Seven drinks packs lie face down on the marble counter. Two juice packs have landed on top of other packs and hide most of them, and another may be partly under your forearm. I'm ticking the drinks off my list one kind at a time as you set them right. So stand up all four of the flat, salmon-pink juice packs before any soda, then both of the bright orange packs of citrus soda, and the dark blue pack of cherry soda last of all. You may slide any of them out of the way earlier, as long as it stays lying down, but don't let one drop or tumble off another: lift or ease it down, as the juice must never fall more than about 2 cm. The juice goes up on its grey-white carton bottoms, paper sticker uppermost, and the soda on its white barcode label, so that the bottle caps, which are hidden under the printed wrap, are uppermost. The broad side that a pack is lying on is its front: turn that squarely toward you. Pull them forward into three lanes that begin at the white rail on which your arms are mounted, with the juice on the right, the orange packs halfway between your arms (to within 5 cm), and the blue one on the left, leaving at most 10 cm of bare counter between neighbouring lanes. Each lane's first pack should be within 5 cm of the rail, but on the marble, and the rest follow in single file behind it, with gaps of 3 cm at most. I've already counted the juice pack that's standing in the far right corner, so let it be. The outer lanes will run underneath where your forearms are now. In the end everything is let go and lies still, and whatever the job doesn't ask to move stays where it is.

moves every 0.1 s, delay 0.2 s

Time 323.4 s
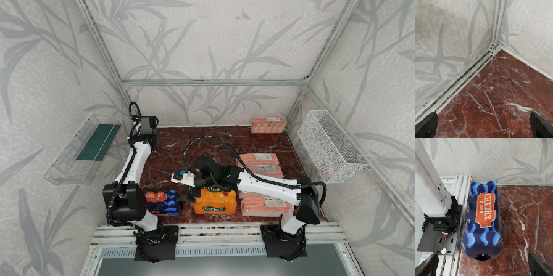C550 R467661314415552496496501600091 L411659390448558563576497565092

R499505501
R499505501
R499505501
R499505501
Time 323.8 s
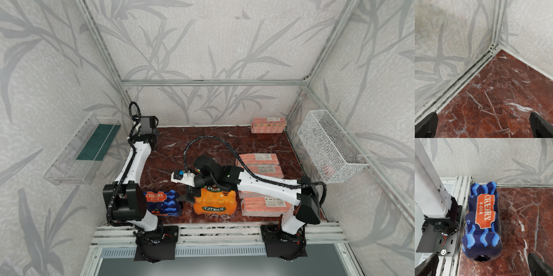C550 R467661314414552496496501600091 L411659390448558563576497565092

R499505500
R500503501
hold
hold
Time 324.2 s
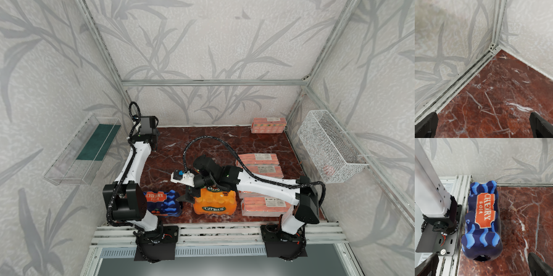C550 R467662314415552496496501600091 L411659390448558563576497565092

hold
hold
hold
hold
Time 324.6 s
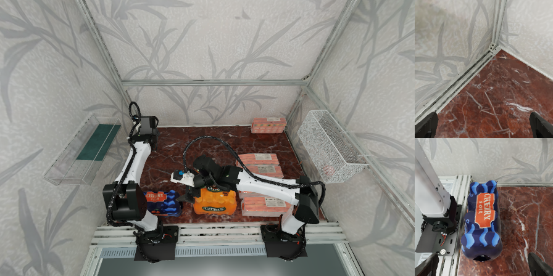C550 R467662314415552496496502600091 L411659390448558563576497565092

hold
hold
hold
hold
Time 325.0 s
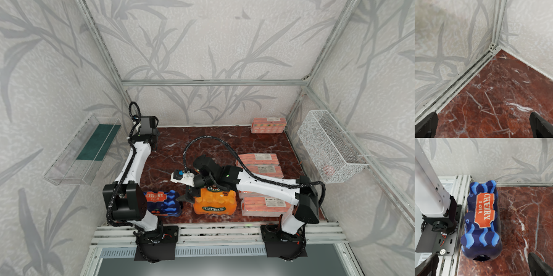C550 R467662314415552496496502600091 L411659390448558563576497565092

hold
hold
hold
hold
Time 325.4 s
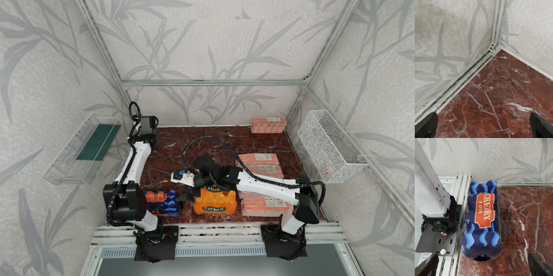C550 R467662314415552496496502600091 L411659390448558563576497565092

done
